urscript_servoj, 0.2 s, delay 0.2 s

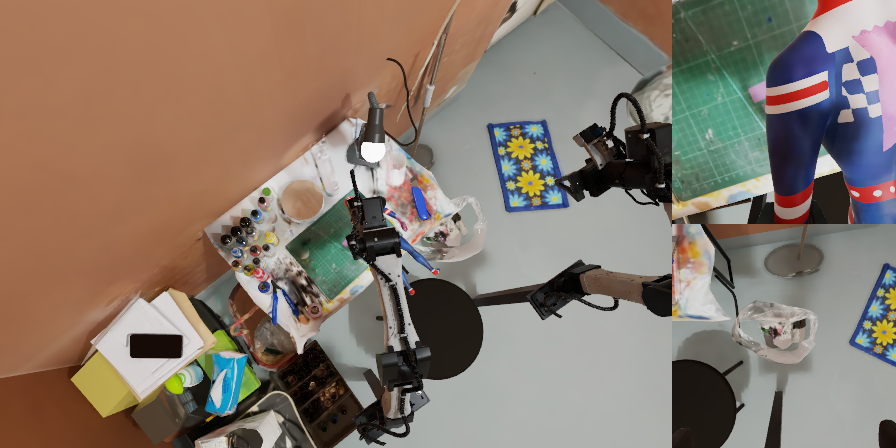R joints -14 76 98 -84 -7 -12, 270 -355 315, 47 1 -88, 0 -100 -1, 94. L joints -23 120 116 -73 -2 -13, 421 137 163, 22 -5 -97, -18 -98 1, 14. Camera 283 312 1185, 21 -13 -97, -53 -85 0
servoj([-0.2430, 1.3333, 1.7063, -1.4731, -0.1257, -0.2107]) # right
rq_move(0) # right
servoj([-0.4056, 2.0954, 2.0270, -1.2790, -0.0422, -0.2220]) # left
rq_move(216) # left

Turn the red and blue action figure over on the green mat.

servoj([-0.3655, 2.0909, 2.0059, -1.3284, -0.0338, -0.6231]) # left
rq_move(255) # left
